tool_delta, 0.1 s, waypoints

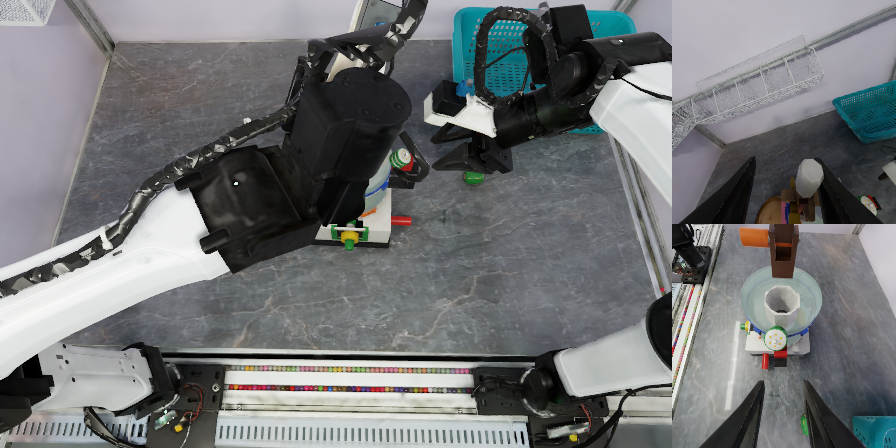R 138 495 317, -71 70 8, 6 -5 100, 39. L -4 334 325, 5 20 98, 93 34 -12, 60. Camera 693, -3 92 38, 100 3 0

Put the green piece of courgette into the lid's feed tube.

R524493506500519498499 L499500499500500501501
